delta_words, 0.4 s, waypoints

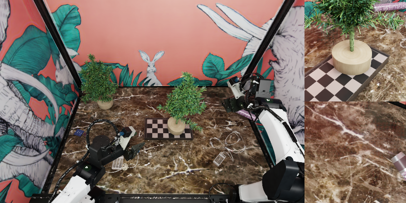R 377 623 520, -11 70 71, 93 -17 31, 76. L -63 668 337, 76 25 60, 62 -1 -79, 61. Camera 880, 0 77 64, 100 0 0

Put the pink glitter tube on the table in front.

R right 89 down 80 away 61 tipnear 10 ccw 11 tipright 4 close 1 L right 0 tipaway 0 close 1
